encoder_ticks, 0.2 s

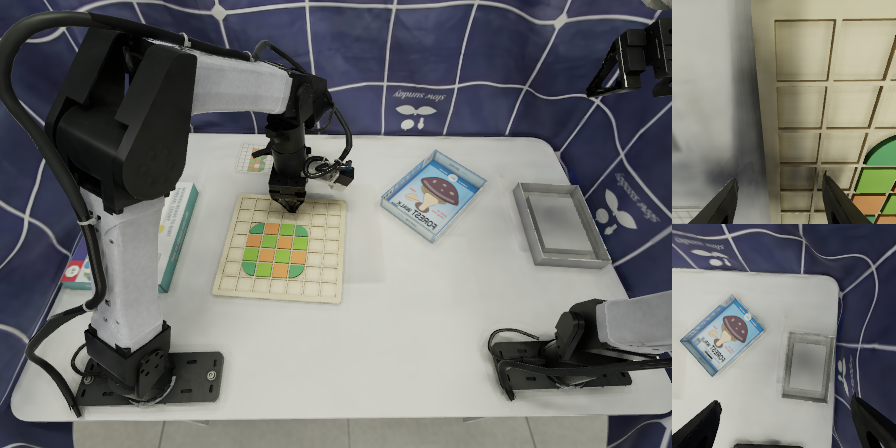R joints -13 78 99 -84 -7 -12, 280 -350 304, 46 3 -89, 3 -100 -1, 92. L joints -31 119 86 -57 0 65, 330 110 26, 0 0 -100, -99 10 0, 58. Camera -105 57 571, 56 -4 -83, -4 -100 3
1905,2938,3171,1090,1973,1909,92,1692,3401,3022,1396,2050,2785,58

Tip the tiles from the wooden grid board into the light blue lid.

1905,2938,3171,1090,1973,1909,92,1692,3405,3003,1405,2053,2779,57
